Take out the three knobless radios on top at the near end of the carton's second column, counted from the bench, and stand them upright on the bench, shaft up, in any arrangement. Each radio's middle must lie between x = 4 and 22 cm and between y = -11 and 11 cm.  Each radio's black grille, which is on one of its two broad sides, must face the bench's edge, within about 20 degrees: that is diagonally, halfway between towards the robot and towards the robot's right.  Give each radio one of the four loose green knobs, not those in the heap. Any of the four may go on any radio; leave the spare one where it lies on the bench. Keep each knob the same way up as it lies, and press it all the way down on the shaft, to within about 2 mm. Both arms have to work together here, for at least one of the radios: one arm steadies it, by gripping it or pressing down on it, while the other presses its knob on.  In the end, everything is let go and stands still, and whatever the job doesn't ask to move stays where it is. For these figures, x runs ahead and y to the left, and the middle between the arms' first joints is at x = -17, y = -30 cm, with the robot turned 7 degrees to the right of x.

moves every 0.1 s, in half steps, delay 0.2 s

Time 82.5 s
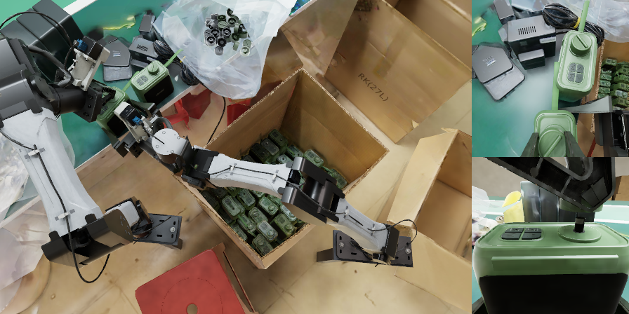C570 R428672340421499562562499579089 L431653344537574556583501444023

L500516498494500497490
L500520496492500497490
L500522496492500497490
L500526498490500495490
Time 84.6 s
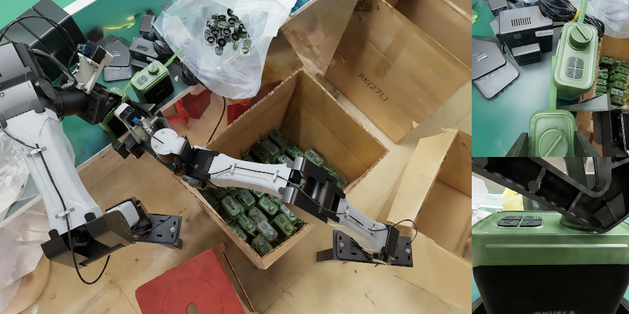C570 R429674340421503562562498579092 L432656344538575554583498444041

R498470500503500506500
R498470500503500508500
R498470500503500508500
R498470502503500508500
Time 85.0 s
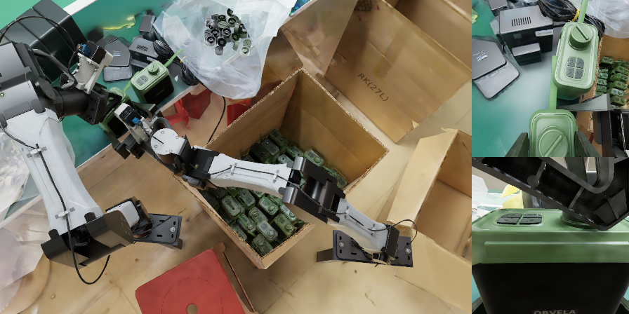C570 R429675340421504562562497579092 L432656344538575554583498444042

R498470500503500508500
R498470500503500508500
R498470500503500508500
R498470500503500508500
R498470500503500508500
R498470500503500508500
R498470500503500506500
R498474502503500506500
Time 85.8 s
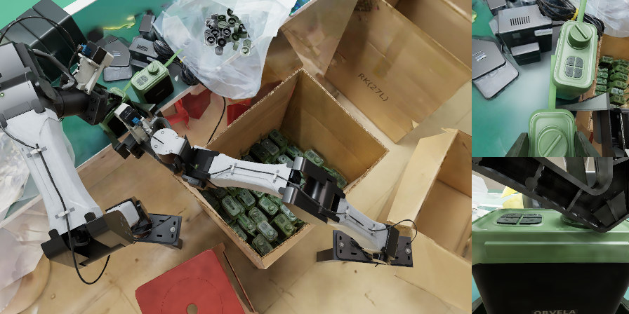C570 R429674340421503562562498579092 L432656344538575554583498444042

R498474500501500506500
R498476502501500506500
R498476500
R498476500
R498476500
R498476500
R498476500
R498478500
R500484500
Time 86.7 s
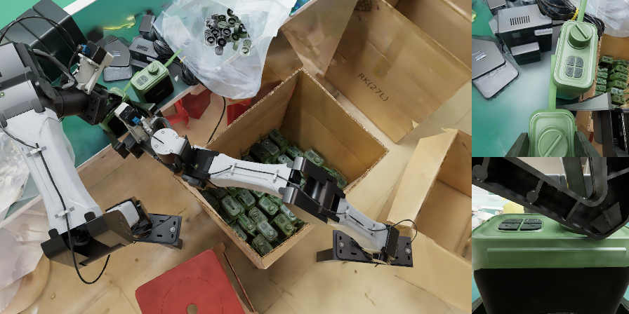C570 R429673340421502562562498579092 L432656344539575554583498444042

R500492500
R500494500
R500494500
R500494500
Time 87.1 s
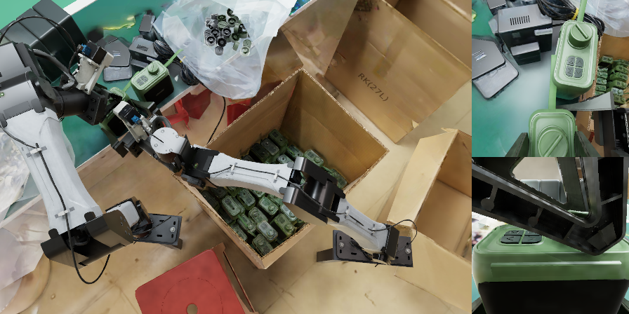C570 R428672340421501562562498579092 L432656344539575554583498444042

R500494500
R513494487498502500500 L500490502504500500500
R525496472496506500500 L500480502508500503500
R546498456490510495500 L500470504510500505500
R563494446486512495500 L500460504514500505500
R572486436484514497500 L500454504515500507500
R578486435484514497500 L500456504517500508500
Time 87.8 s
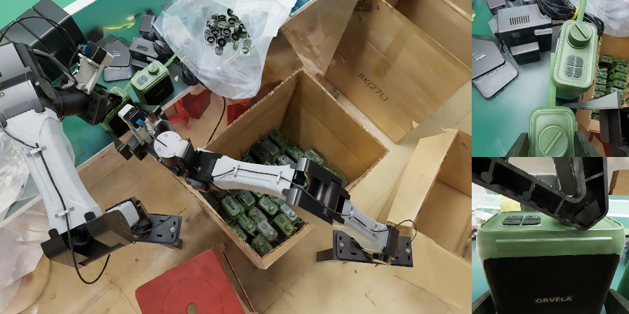C570 R432674338423504564564499577092 L432656344538575554583498444042

R580496435482514496500 L502456504517500508500
R563504454486512495500 L502460502515498507500
R562512456486512495500 L512456501515502507534
R571520450487512493500 L522456500517504508534
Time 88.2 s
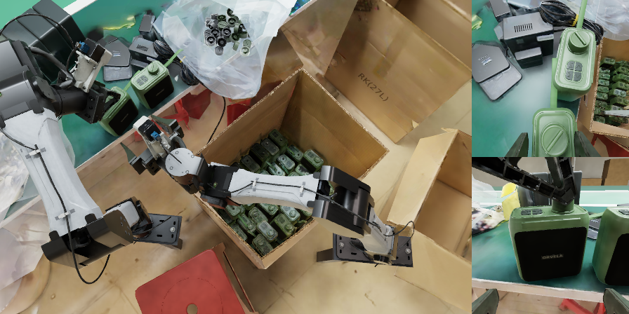C570 R443671329428510568569502573092 L432653344538574556583501444042

R580522441485514493500 L526454498517506510516
R563510450488510497500 L518458500515502507500
R568504458482516496500 L536464497511506507500
R582512463477522490500 L557470493509510507500
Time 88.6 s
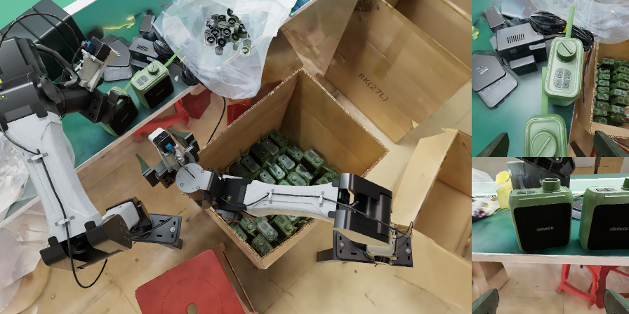C570 R452673322432517571573504568092 L435651344539573557580504440075

R581510467477522492500 L559472491511510507500
R587496472478522500500 L553474491509506507500
R594498481478522500500 L551482491505504507500
R602502481478524498500 L553490493504504504500
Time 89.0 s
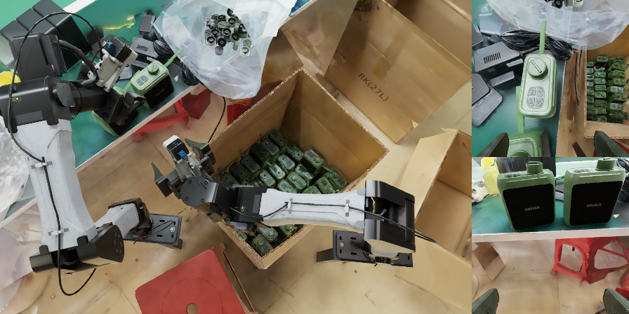C570 R463673316440529575579505561092 L445649343542573554573507432075

R576502483484518501500 L532488497
R576500487486516501500 L533490495504498502500
R585510490484514497500 L541490494504502504500
R599510491484516495500 L553492493504506504500
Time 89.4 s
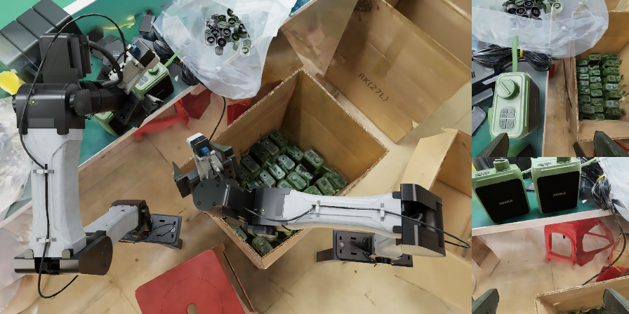C570 R475671315448537577585509552092 L454649341545574551568509427075

R577504493488514499500 L534490497
R577502497488514499500 L534492501504500502500
R586510500486514495500 L542494502504502502500
R600510503487514493500 L554496501504506502500
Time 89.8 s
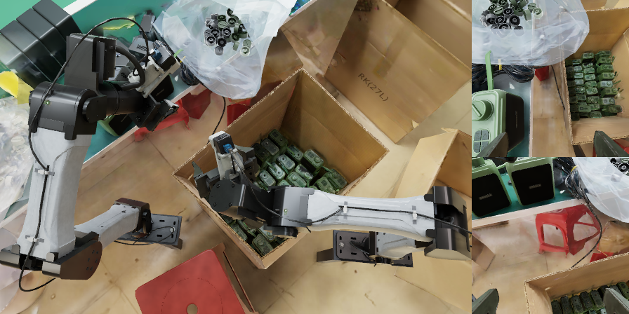C570 R487670313454544577588511547092 L463649339547575547562510422075

R578506507490512497500 L536496503
R576508507490512497500 L536500503504502502500
R584518506487510493500 L542504502504506502500
R598518507485510493500 L552510499502510504500
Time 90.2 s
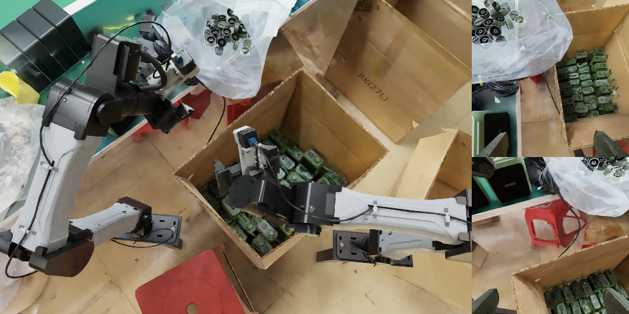C570 R499667314459549577591511540092 L472649338549576544556511418075

R574512505488508497500 L538508501
R572512505488508497500 L536510503504506502500
R578522505487508491500 L540516502504508502500
R592522506485508491500 L548524498504512502500
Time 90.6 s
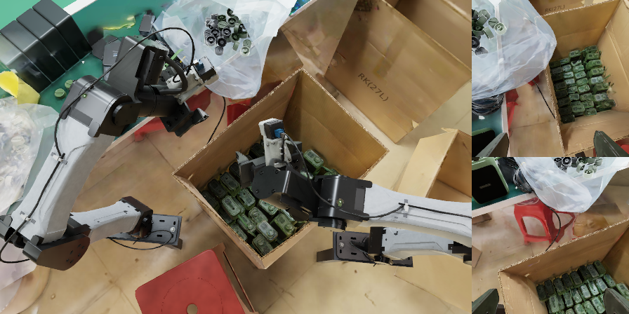C570 R512665315464553577593512535092 L480652336550577539549512413075

R570518502488506495500 L536518499502508502500
R570518502489504493500 L534526499502510502500
R576524505487504489500 L540536498504514502500
R590522508485506489500 L549552492504520504500
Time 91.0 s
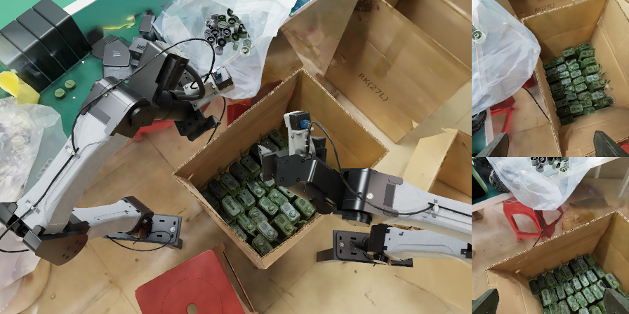C570 R524663317469557576595513529092 L486657335552578534541512410075

R566520502489502491500 L539540496502516504500
R564520500489500489500 L531544495504516502500
R572524503485500487500 L533550495504520500500
R586520506485502487500 L533566487502524502500
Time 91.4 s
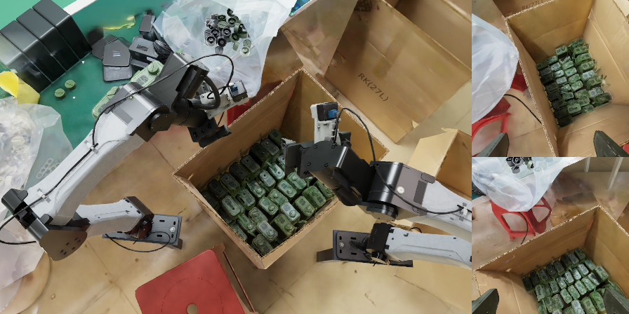C570 R536661319474561575596513523092 L493666334553580528533511406075

R562514502489498491500 L527546488502522500500
R556512499487498491500 L523550488502522500500
R564514502483500488500 L523556490504522500500
R576504507483502488500 L523572486502526502500
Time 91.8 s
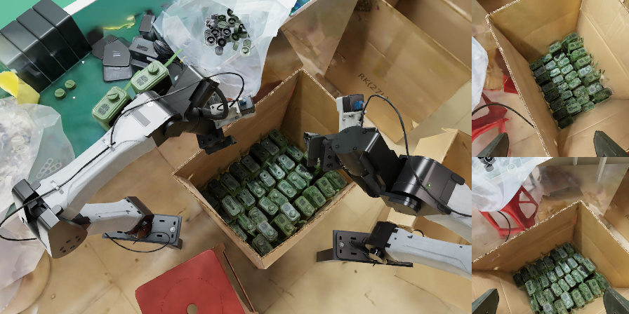C570 R549661322480565573598512517092 L496677333553581523523511403075

R552492501488498495500 L519554490502520502500
R550490501488496495500 L517554490502522500500
R558494501486496495500 L519556492504522498500
R572494507485498493500 L517572488502526500500
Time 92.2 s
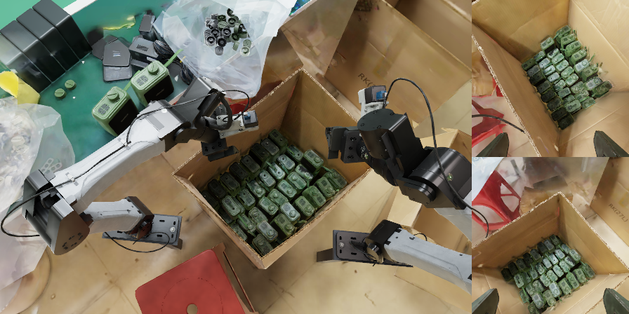C570 R561661324488572569599508509092 L498688331553583517514511402075

R548496500488494495500 L513556489500520500500
R544496500486492495500 L515554489500522500500
R552498503484494495500 L519558492502522498500
R566494508484498495500 L517574490502526500500
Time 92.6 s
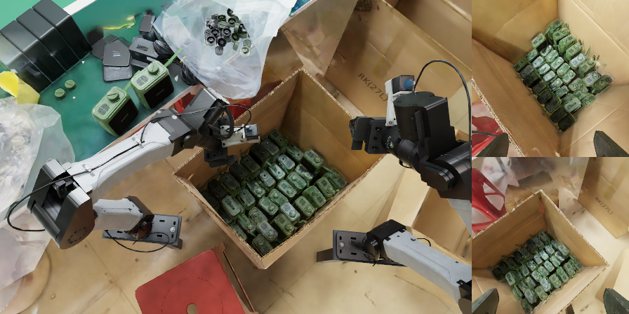C570 R574659326494576565600506502092 L500700330553584511504510401075

R542500506486492495500 L511556489500520500500
R542502506486490495500 L513554489500522500500
R552498507484494497500 L519558492502524498500
R565494510484498495500 L517574490502526500500
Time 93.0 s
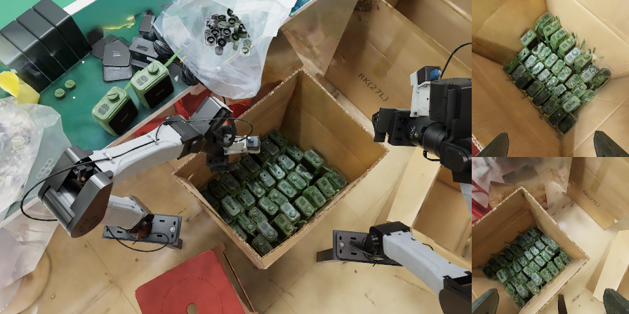C570 R586657327500580560600503496092 L501712328553585505494509401075

R543498508488494497500 L511558487500520500500
R539500508488492497500 L513554487500522500500
R546498506486494499500 L519558490502524498500
R557492509486498497500 L519576488500526500500
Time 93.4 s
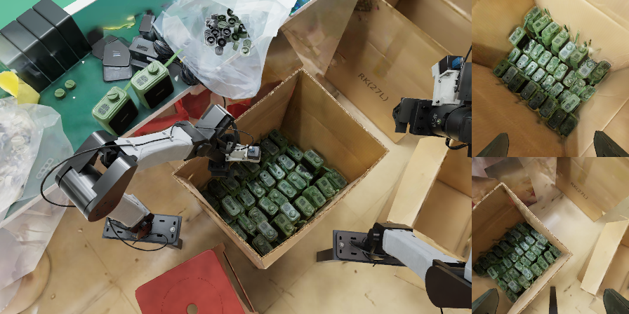C570 R597656330505584553600500491092 L501724327551586499484508402075

R539498508490494499500 L513558485500520500500
R524502504492492499500 L513556487500522498500
R514502501494492501500 L519560490502524496500
R516502501494494501500 L517576488500526500500
